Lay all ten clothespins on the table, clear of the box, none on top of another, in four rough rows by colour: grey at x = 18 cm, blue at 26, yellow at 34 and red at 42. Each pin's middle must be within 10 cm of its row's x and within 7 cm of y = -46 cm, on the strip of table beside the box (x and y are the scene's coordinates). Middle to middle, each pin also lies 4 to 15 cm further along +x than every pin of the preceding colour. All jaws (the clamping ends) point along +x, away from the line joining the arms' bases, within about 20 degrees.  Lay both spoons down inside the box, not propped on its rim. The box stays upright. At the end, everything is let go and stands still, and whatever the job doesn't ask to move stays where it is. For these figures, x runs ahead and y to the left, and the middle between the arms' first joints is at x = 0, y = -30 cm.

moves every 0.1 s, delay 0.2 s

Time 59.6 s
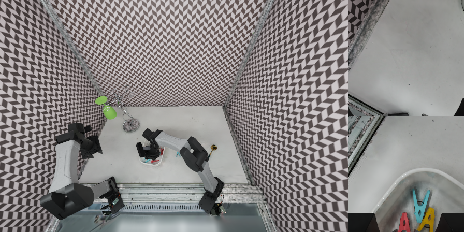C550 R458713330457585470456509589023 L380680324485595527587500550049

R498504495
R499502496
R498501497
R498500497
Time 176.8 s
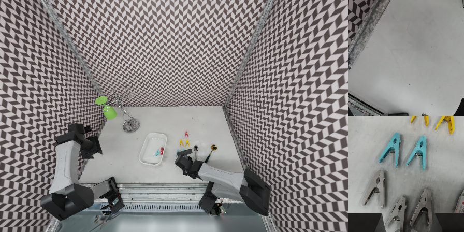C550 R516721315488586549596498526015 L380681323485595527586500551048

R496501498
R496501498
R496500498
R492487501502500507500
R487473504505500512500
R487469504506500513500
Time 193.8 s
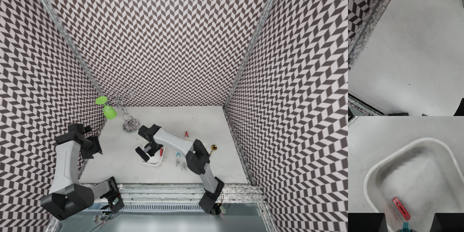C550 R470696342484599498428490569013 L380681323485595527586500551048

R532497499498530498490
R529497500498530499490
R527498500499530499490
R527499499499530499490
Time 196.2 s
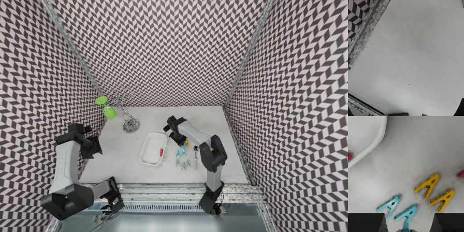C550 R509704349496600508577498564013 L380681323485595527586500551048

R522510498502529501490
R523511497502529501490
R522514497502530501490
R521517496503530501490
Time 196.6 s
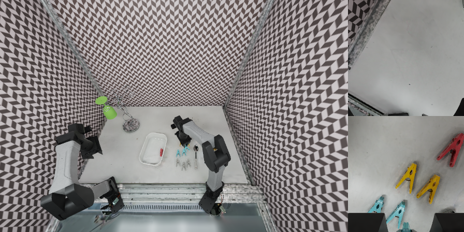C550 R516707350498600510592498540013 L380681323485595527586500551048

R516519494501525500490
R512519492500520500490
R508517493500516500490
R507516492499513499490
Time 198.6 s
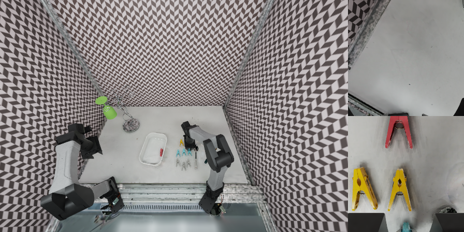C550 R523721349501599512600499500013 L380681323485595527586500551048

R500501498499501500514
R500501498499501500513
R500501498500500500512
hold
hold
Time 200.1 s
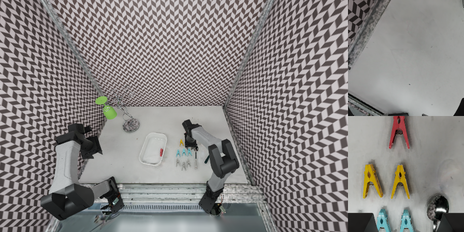C550 R522712348499599516600502499024 L380681323485595527586500551048

R450464506507502497525
R455474506506504496525
R464481505505505495511
R464482505505505495500
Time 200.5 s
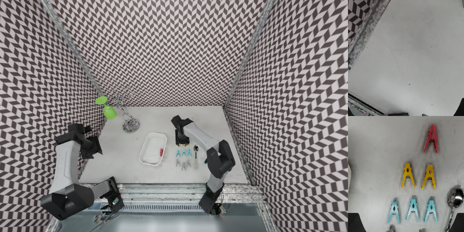C550 R507698348499598520600501503045 L380681323485595527586500551048

R462480505506504496500
R466483505506504497500
R465484505506504497500
R463486504505504496500
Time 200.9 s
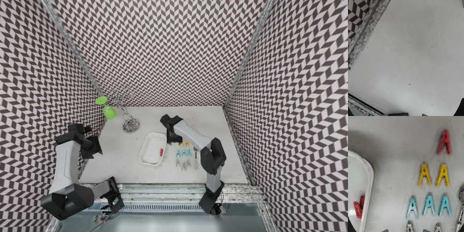C550 R495693348503597523600497500049 L380681323485595527586500551048

R469490504505503497500
R467494503505502497500
R466496502505503496500
R460502504505502497500
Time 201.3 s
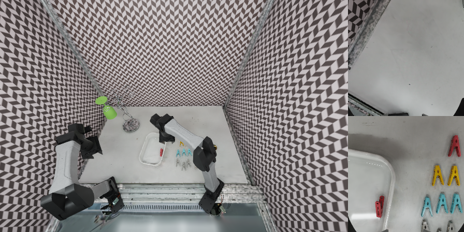C550 R485689348506596526600494498049 L380681323485595527586500551048

R460508501505502497500
R466512501504502497500
R469513501504502497500
R476514504504502498500
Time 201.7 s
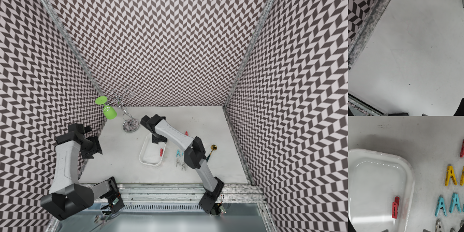C550 R473690348509595528600491497049 L380681323485595527586500551048

R481516505504503498500
R489517505502502498500
R493516506502502498500
R494514505
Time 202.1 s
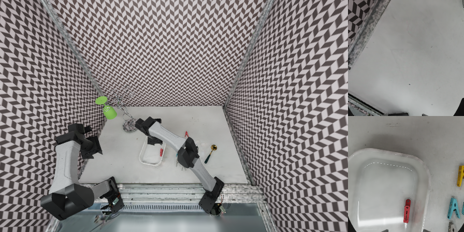C550 R467695349512595529599489495049 L380681323485595527586500551048

R497512503
R500515500500500496500
R503517498499500494500
R503518498498500494500
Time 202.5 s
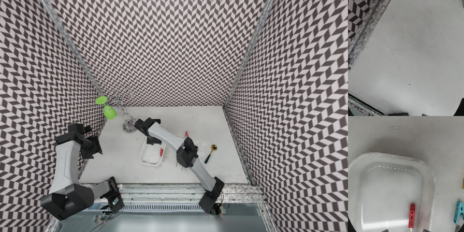C550 R465697350511595530599490493049 L380681323485595527586500551048

R504520497498500494500
R504520497498499494500
R503516498498499495500
R501512499499499496500
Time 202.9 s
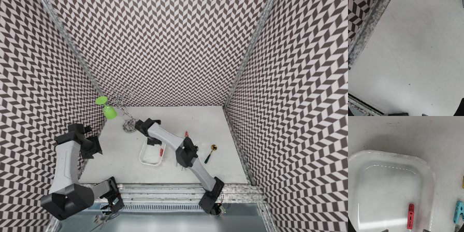C550 R466699350513595529599488493049 L380681323485595527586500551048

R501511499500499496500
R501510499500499496500
R501510499500499496500
R501510499500499496500
R500509499500499497500
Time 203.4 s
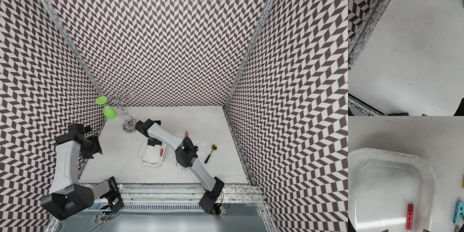C550 R467700350515595529599487493049 L380681323485595527586500551048

R500505499
R499502498
hold
hold
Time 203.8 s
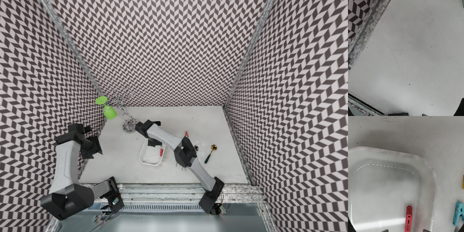C550 R467703350517594528599484494049 L380681323485595527586500551048

hold
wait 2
R505511501498502498500
R509520502496502496500
R511523502496503495500
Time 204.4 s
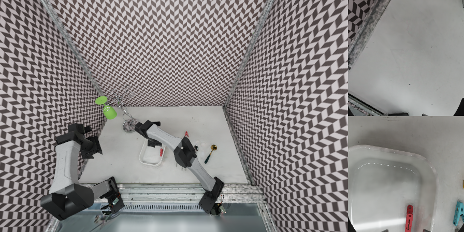C550 R467703349517594529598484494049 L380681323485595527586500551048

R509524503496502496500
R507519504497502497500
R505514505498502498500
R504512506498502499500
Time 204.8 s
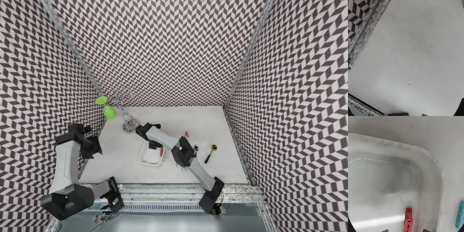C550 R468710348522594525598478495049 L380681323485595527586500551048

R502510506
R502509505
R503507505
R500505504
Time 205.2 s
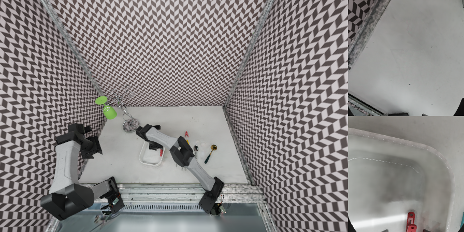C550 R468714348524594524597477495049 L380681323485595527586500551048

R498504504500501501500
R496504504
R496501504
R498499504
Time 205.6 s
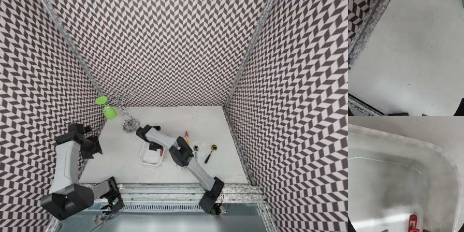C550 R468717349524594524597476495049 L380681323485595527586500551048

R498497505501501503500
R498497505501501503500
R500497504
R501496502
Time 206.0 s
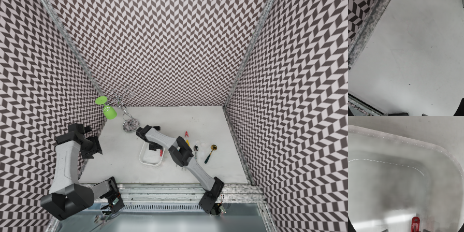C550 R467717349523594524597477495049 L380681323485595527586500551048

R501496502
R500496501
R500496501
R500496501
R500496501
R500496501
R500496501
R500496501
R499496500
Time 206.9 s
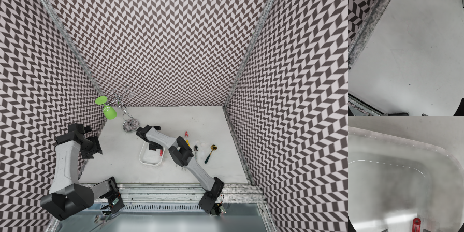C550 R467718349523594524597478495049 L380681323485595527586500551048

R499496500
R499496500
R499496500
R499496500
R499497500
R500498500
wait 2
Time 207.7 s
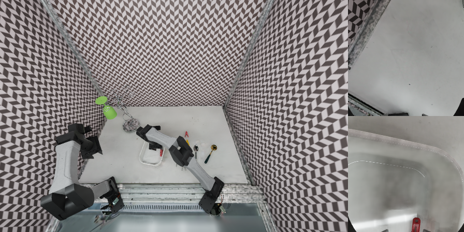C550 R467717350522594524597478494049 L380681323485595527586500551048

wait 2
R496502497
R492501495501498501500
R489501495501498502500
R488502496501498502500
R487501495502497502500
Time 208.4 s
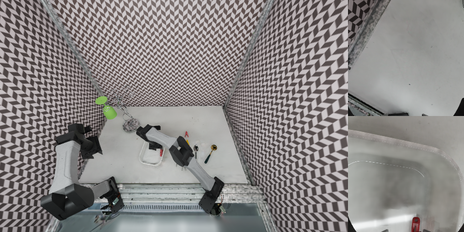C550 R467717350522594525598479494049 L380681323485595527586500551048

R484501495502497503500
R484501495502497503500
R484501496502497503500
R486493497503498504500
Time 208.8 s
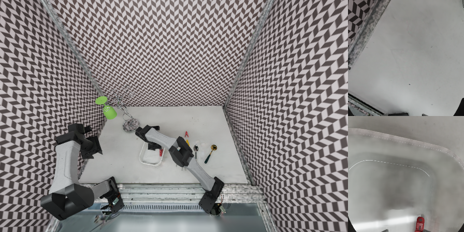C550 R465717349520595526598481495049 L380681323485595527586500551048

R488484498504498505500
R489473499505498507500
R490464499505498508500
R493466497505498507500
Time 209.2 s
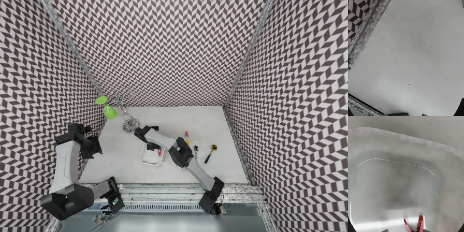C550 R463715349517595528599483496049 L380681323485595527586500551048

R495473496503499505500
R497483494502499502500
R498490493
R497494494
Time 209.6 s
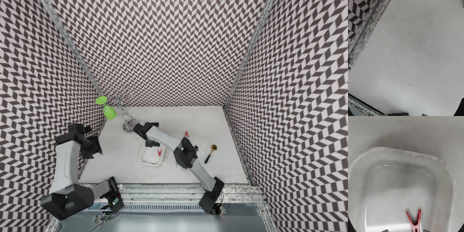C550 R462704350509594533600492495049 L380681323485595527586500551048

R496495495
R495495496
R495495496
R495495496
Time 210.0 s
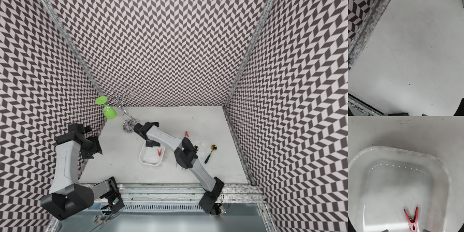C550 R462703349510594533599491495049 L380681323485595527586500551048

R495495496
R495495497
R495495499
R497495502
R498497503
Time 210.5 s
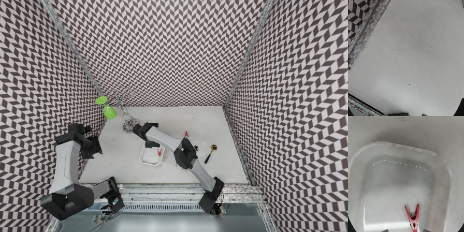C550 R462703348510594532599490497049 L380681323485595527586500551048

R500499502
hold
hold
R514496502500500501500 L513507500498501500467
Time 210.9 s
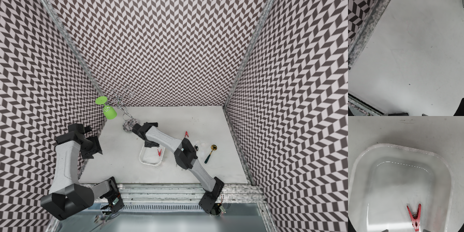C550 R461702348509594533600492497049 L380681323485595527586500551048

R528492504499501502500 L526514500495501500467
R531492502 L527516499495500501482
R538494502 L529514501496497501500
R541499499497500498500 L531512504498496502500
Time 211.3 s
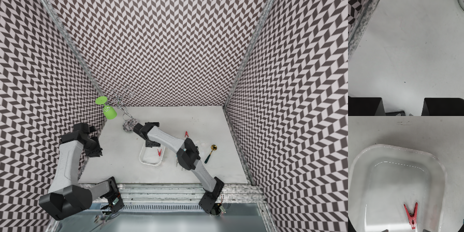C550 R464699348507594535600494496049 L385683324487596525588500547013

R546501494495500497500 L537512507499497501500
R533503496496499498500 L524510505499495501500
R533502497496499499500 L524510506498495501500
R536502495496499499500 L529513507497496501500
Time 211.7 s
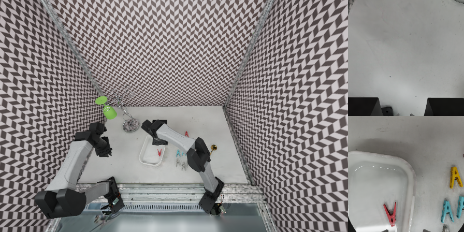C550 R476694348507593535600495493049 L397686325487596523590501544015

R545501493495499498500 L537515509497498501500
R533503496496499499500 L525512506498496501500
R531502496496499499500 L525508509500496500500
R533504494495499499500 L530505513501497500500
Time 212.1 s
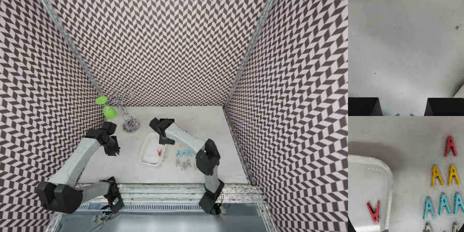C550 R487690347507593535600496491049 L407688328487597521591502542015

R541504493494499498500 L538504517502499499500
R534504494495499498500 L531500517503497499500
R535504493495498498500 L531499517504497499500
R539505489493498498500 L533501516502498499500
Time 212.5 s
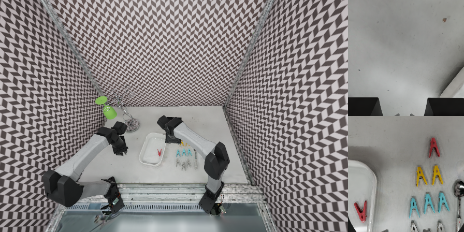C550 R497686347506593535599497489049 L417691330488597519591503541015

R546505489493499497500 L539504516
R536506490493499497500 L529503513501498499500
R535509491494498498500 L531502512501498497500
R538512491493498498500 L536502512501499496500
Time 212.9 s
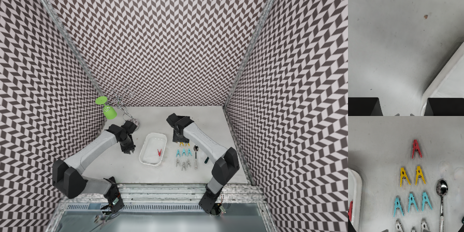C550 R509682346507593535599498487049 L427693333489598519591503540015

R545512492494499499500 L544504512500501495500
R545512493495498499500 L544505511499501495500
R544515492495498500500 L542504511499500496500
R541518492494497499500 L539503510499500496500
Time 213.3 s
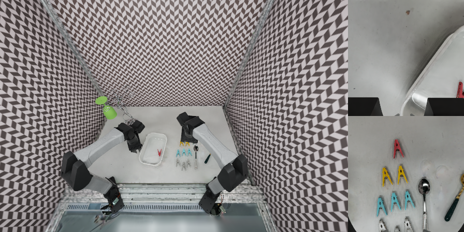C550 R521681344508594534599498484049 L437695335490598518592502539015

R541520491493497499500 L539504510499500496500
R541520491493496500500 L539505510499500496500
R535519492494496500500 L535504509500499496500
R535519492494495500500 L535504508500500497500
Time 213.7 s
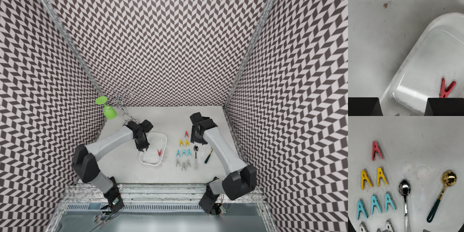C550 R536682343509594534598498481049 L448697338492598517593502537015

R536520492494495501500 L536503508499500497500
R529520492494496501500 L530503507
R529519492494495501500 L526505506
R531519492495495501500 L524506507
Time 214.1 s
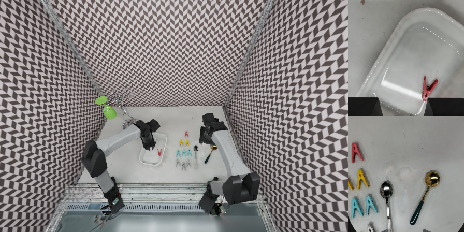C550 R549683342510594533598497479049 L458698340494598517593500537015

R535523492493496502500 L524509508
R532526492491495502500 L521512506
R521525494491495502500 L516510504
R517525494492494503500 L513509504
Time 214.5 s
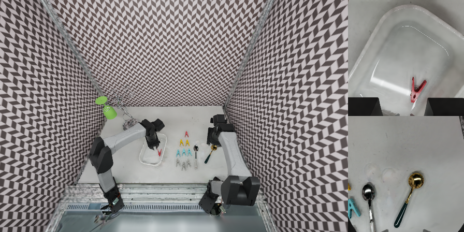C550 R560685341511594532597497477049 L463701342494599516593500537015

R516524494493495503500 L511508503
R516523494493496503500 L510509502
R513521494493496503500 L507508500
R510521494493497503500 L506508498
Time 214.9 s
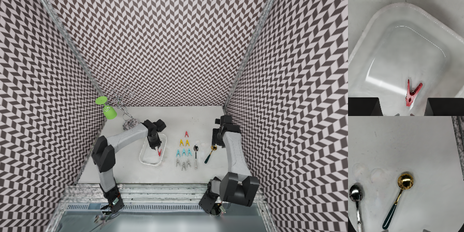C550 R567686340511595531598496478049 L465703344494598517593499537015

R509520494494497503500 L505508497
R507520495494497503500 L505508497
R507518494495497503500 L505508497
R507517494495498503500 L505508497
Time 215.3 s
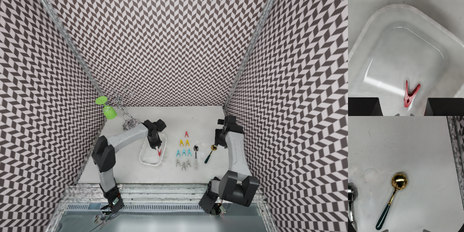C550 R571687340511595531598496479049 L466703344495598517593498537015

R506516494495498502500 L504506497
R503516495495498502500 L502503498
R501516496496498503500
R501517496496498503500
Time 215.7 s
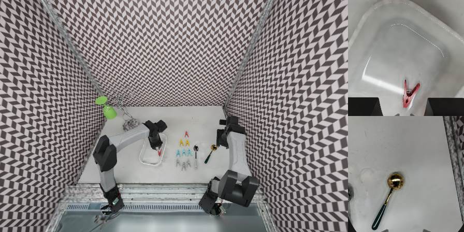C550 R573687339511595531598496479049 L467705344495599516593499537015

R501517496495498503500
R500517495495498503500
R499516495495498503500
R499514496496499502500
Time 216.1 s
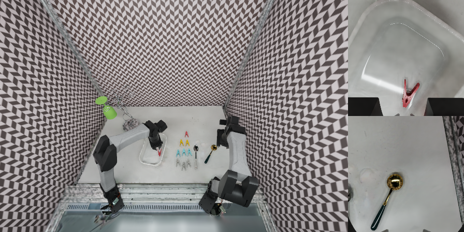C550 R573687339511595531598496480049 L467705344495599515593499537015

R500510498497499502500
R500506499
R500503500
hold
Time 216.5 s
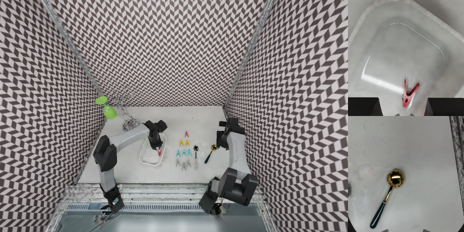C550 R573690338508596528598497481049 L467705344495599515593499537015

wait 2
L496508506
L493514511
L490515509
L488517507497501502500
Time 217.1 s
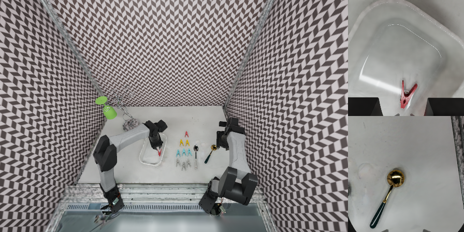C550 R573691338508596527598497481049 L468705345496598517593497537015

L489515507
L491513506
L491513504
L493512503
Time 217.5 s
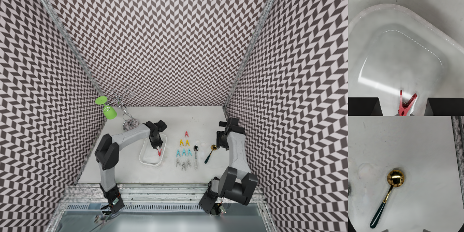C550 R573691338508596527598497481049 L467710347496599517593497537015

L493512503
L493510502
L493509501499501501500
L494510500
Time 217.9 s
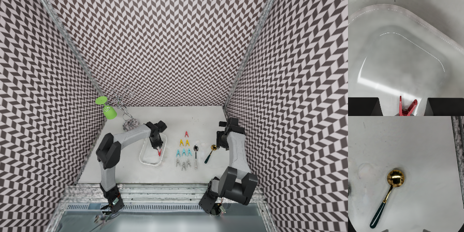C550 R573691338508596527598497481049 L467713348496599516593497536015

L495509500
L494507500
L494505500
L494504499
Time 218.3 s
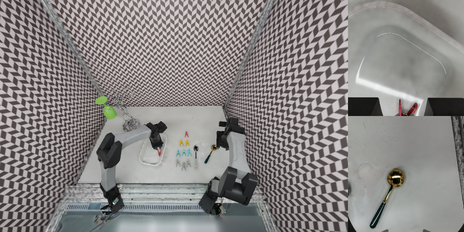C550 R573691338508596527598497481049 L467715348497599517593497536015

L494504499
L494503499
L495502500
L497501501
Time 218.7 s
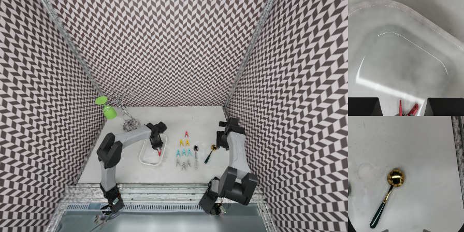C550 R573691338508596527598497481049 L467715348496599516593498536015

L498501501
hold
hold
hold
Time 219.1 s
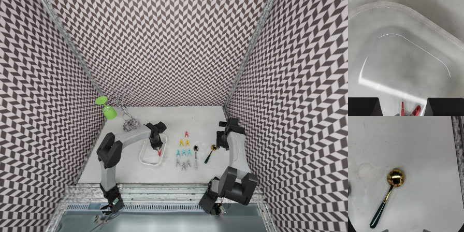C550 R573691338508596527598497481049 L466716348496599516594498535015

hold
L500503500
L499506500499500501500
L499508499
L500509500498500501500
L500509500
L501507501
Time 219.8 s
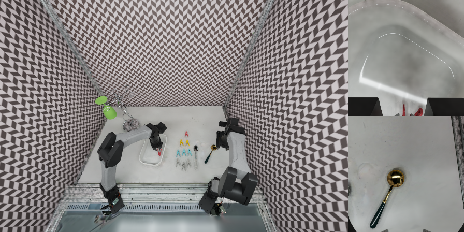C550 R573691338508596527598497481049 L465718348495599514594500535015

L501505501499500500500
L501503500
hold
hold
